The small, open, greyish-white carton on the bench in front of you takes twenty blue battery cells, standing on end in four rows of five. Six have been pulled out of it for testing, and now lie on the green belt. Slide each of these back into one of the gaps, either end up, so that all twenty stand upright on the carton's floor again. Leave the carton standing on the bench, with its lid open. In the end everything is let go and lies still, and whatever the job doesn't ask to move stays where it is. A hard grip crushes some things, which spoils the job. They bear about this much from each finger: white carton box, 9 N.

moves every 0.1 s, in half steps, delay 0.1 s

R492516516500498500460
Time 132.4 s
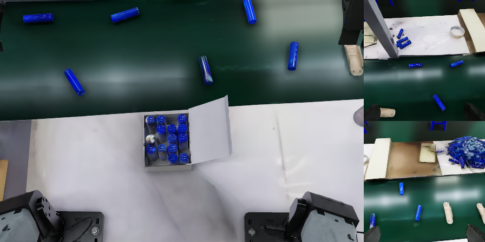C571 R567594324501555584600499499093 L428600325501559581600500498093

R483532532498498501460
R471556552496498501467
R467572567493498500484
R467588575491500501492
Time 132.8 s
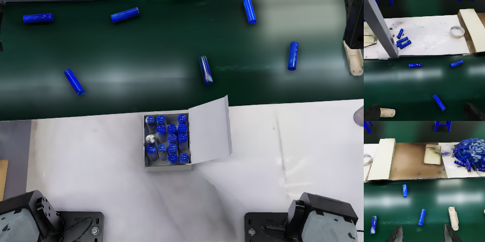C571 R563599330498554584600499504042 L428600325501559581600500498093

R469592574491502501500
R468594569491502501500
R467588567493502500500
R468592566493500500500
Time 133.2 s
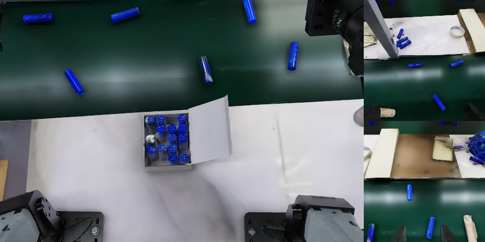C571 R556615344494558582600500507038 L428600325501559581600500498093

R468596566492500499500
R467596565492498499500
R466598563492498499500
R467600560493498500500
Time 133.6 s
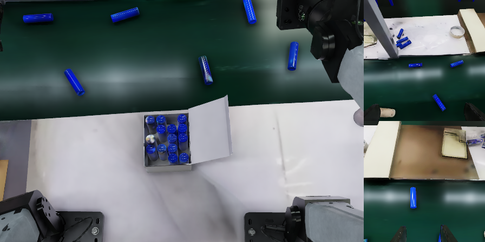C571 R550631356492560579599500510038 L428600325501559581600500498093

R467602557491498501500
R470604551490498500500
R470600548493496500500
R476582542497496500500
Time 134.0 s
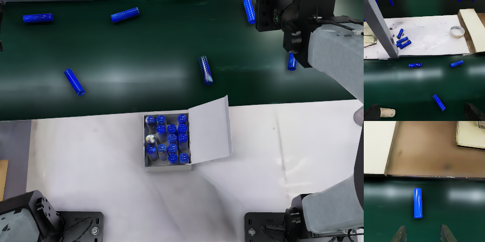C571 R545649365490564576599501513038 L428600325501559581600500498093

R481568535497496500500
R486544525
R488528521
R489504520
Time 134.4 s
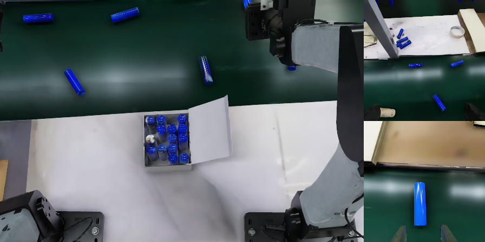C571 R543662368489567573599501514038 L428600325501559581600500498093

R490498514
R491496511
R491494511
R491494511
R491496511
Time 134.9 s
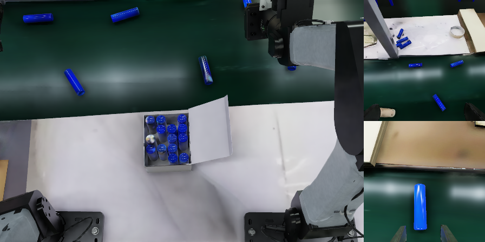C571 R543663369489567574599501514038 L428600325501559581600500498093

R493496510
R497494510
R500490510
R499490508
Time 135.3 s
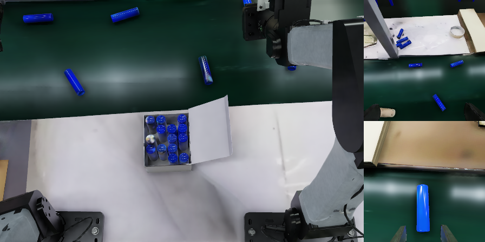C571 R542663370488566574599501515038 L428600325501559581600500498093

R501496504
hold
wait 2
R500512500
R498522501498498501500
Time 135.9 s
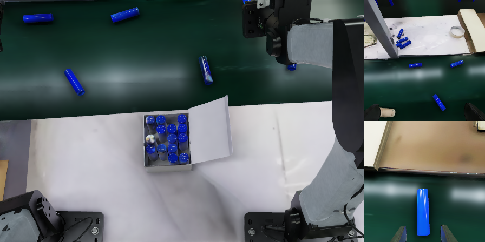C571 R542662371488565575599501515038 L428600325501559581600500498093

R499534498
R499538496
R499536496
R500536490
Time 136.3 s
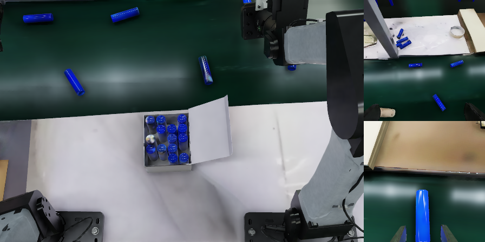C571 R542666372488565575599501515038 L428600325501559581600500498093

R501534487
R501532484
R502530482494498499500
R502528482494498499500
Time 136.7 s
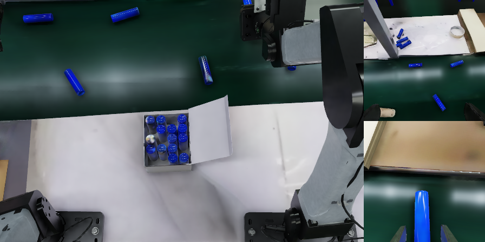C571 R542668373488564576599501515038 L428600325501559581600500498093

R502526479493498500500
R502524479492498499500
R502522479492498499500
R502522479493498500500
R502522479493498500500
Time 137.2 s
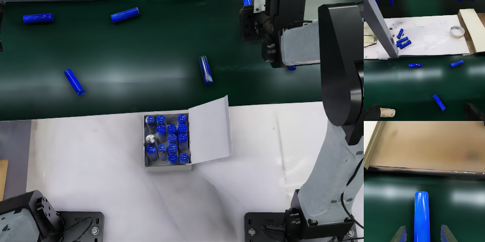C571 R542669374488564576599501515038 L428600325501559581600500498093

R502520482494498499500
R501512487
R501506494
hold
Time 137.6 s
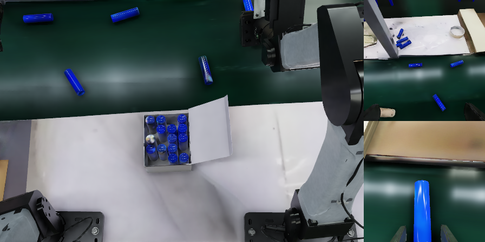C571 R542672371488566574599501515038 L428600325501559581600500498093

hold
hold
hold
hold
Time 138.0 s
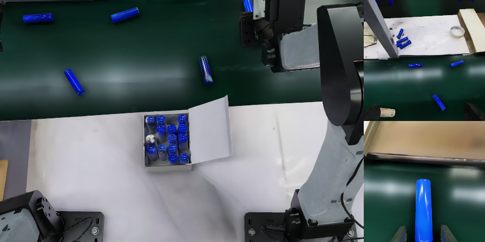C571 R542672371487566574599501516038 L428600325501559581600500498093

R500500500500500500471 L512514516500508500460
R500500500500502500471 L523528533498518501460
R500464503506502501487 L542554556496532501468
R499426506511502502493 L556570568496544501485
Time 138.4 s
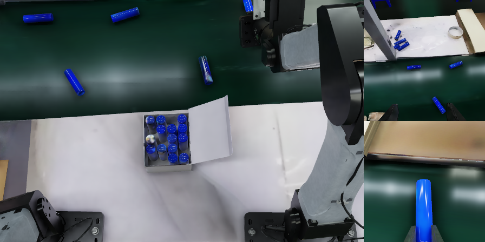C571 R542672371487566574599501516017 L429602328505558581600500494050

R470378496509502506493 L565580572496552501493
R441332493509502509493 L570582571496556501500
R422336472495510511490 L571580570497558502500
R422354459484518509490 L572580567497560502500
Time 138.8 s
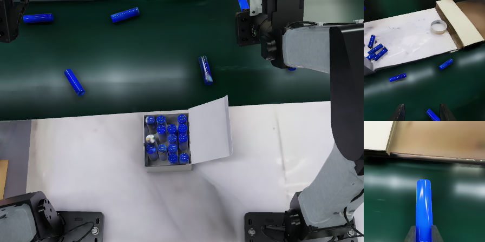C571 R536662365485571568598503519017 L437615342523561576596500471039

R432382438474530508490 L571582565497560502500
R437396432474536508490 L571580565498562501500
R438398429474540508490 L569572566503562500500
R436396427477542509490 L566556573510562500500
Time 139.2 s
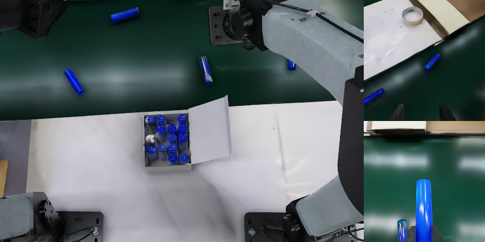C571 R523651349489587547599506512017 L447633352543566562584496446039

R436402420479544508490 L566550576513562501500
R438412412477544509490 L565552574514562500500
R439422403476546507490 L561558569513562498500
R438430402474546508490 L557562563512562499500
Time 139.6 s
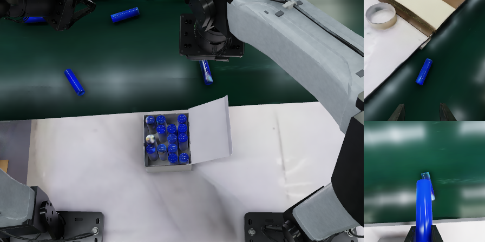C571 R512641330496597525600505496017 L455648364558567546565495424039

R432444396471546508490 L546556548513556498500
R427456393467544509490 L538546540515552497500
R428470391464544508490 L527528528515542497500
R431476395464546508490 L522518524517536496500
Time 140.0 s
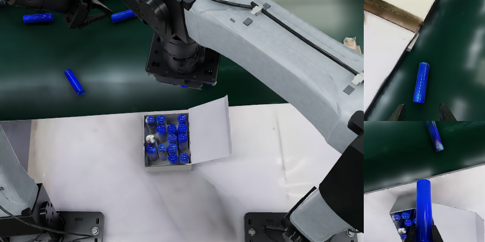C571 R502635311500600506598501479017 L460661370568568528544492411039

R441486409466544507490 L517502517515524494500
R449494421467540506490 L515492514514516495500
R464500445473532507490 L512488511511510495500
R472502461479526505490 L511486512508508494500
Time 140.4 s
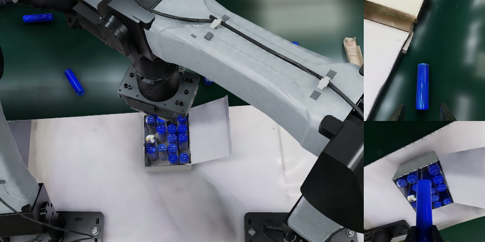C571 R494635297498599487593497463017 L461664371570567523535495407039

R481512467486516500490 L511486512507506495500
R485524469489506495490 L511488512505506494500
R492520474491502494490 L510492507504504495500
R497510485495502496490 L508498501
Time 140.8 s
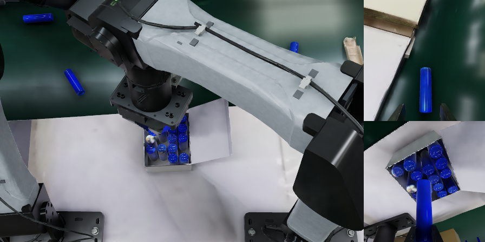C571 R491638292498598479591493458017 L462662372572565524533498406039

R500500493 L504500499
R501496494
R499496496
R499496496
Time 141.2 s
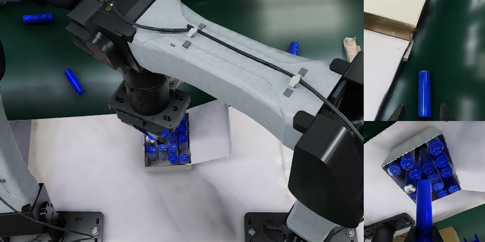C571 R491639291498597477591492459017 L463662372573564523532497405039

R500496497
R500496497
hold
hold
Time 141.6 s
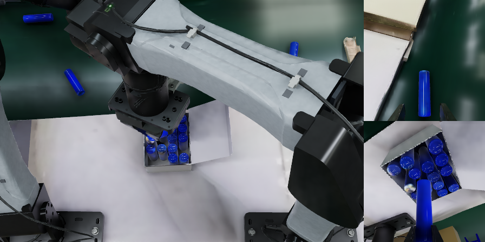C571 R491639290499597477590491458017 L463662372573564523532497405039

hold
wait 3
R499500498 L499512498
R498500497 L498524497
R498506494500498500490 L498538494
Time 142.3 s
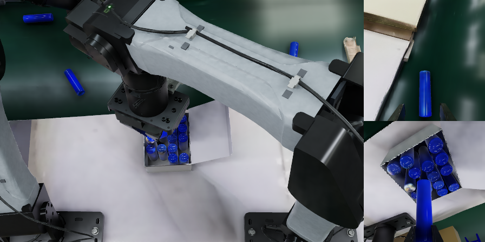C571 R490639290499597477590491458017 L463662373573564524532499405039

R498512494 L498548487
R498514494 L499552478493502500500
R498512494500498500490 L500552476490502500500
R499510496 L499544478493500500500
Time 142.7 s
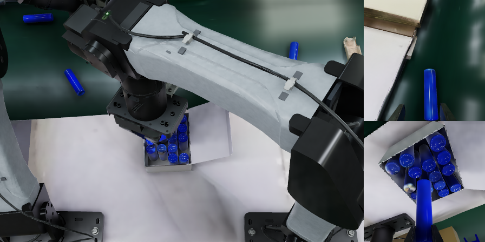C571 R490641289499597477591491459017 L462666374573564525532500405039

R499508496 L499538481493500500500
R500506497 L498532480493500500500
R500504497 L499530481493500500500
L499524481
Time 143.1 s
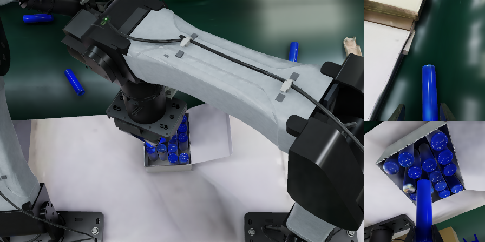C571 R490642289499597477591491459017 L462669374573564524532500405039

L499522481
L499520481
L499520481
R498500497 L499520481
R495500493 L498516484
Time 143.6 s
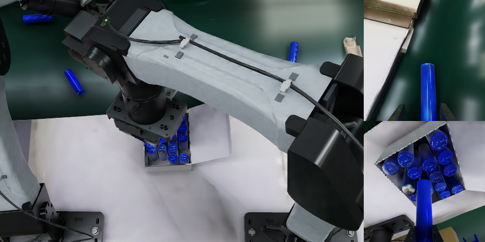C571 R490642289500597477591491459017 L463671373573564523532499405039

R494500492 L499510491
R494500492 L498504497
R497500495
hold
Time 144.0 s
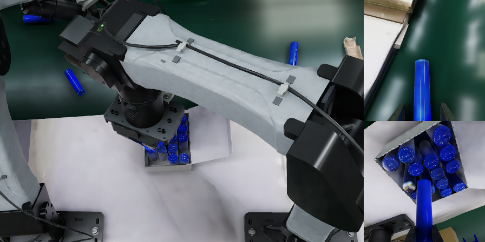C571 R489642287500597477591491459017 L463672371573565522531497405039

hold
hold
R500504500
R498508501
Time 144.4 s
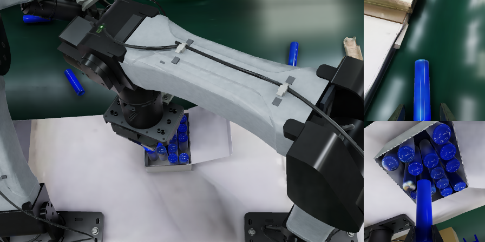C571 R489643287500597477591491459017 L463672371573565522531497405039

R503510508493500505490
R506508513487500509490
R510510515475500517490
R513510518467498523490
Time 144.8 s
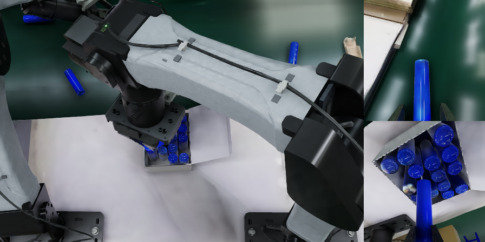C571 R489644288497597474590492458017 L463672371573565522531497405039

R510514515461496525490
R505518511458494527490
R504526509460492526490 L500500500500500500471
R505526507462492527490 L500500500500500500471
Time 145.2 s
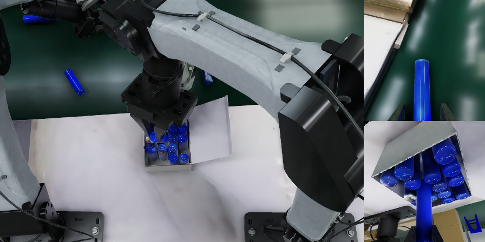C571 R491645292484590459590496456017 L463672371573565522531497405031

R503526505468492525490 L502472499506498501487
R501528502472494522490 L502444499508496501493
R500526500477494516490 L510424483498488504493
R499522498482496513490 L519404475488480504493
